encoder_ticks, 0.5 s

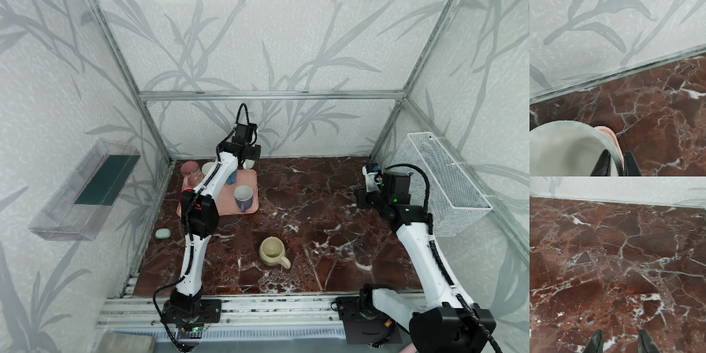R joints -3 62 59 -35 -7 -6, 332 -304 243, 77 7 -64, 10 -100 0, 23. L joints -20 133 133 -42 -3 -2, 589 94 210, 71 -23 -67, -30 -95 1, 10. Camera -128 51 889, 64 -1 -77, -2 -100 0
2011,2753,2714,1646,1972,1979,23,1825,3561,3564,1575,2012,2021,10

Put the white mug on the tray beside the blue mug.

2011,2753,2714,1646,1972,1979,24,1826,3562,3385,1726,2011,2023,0
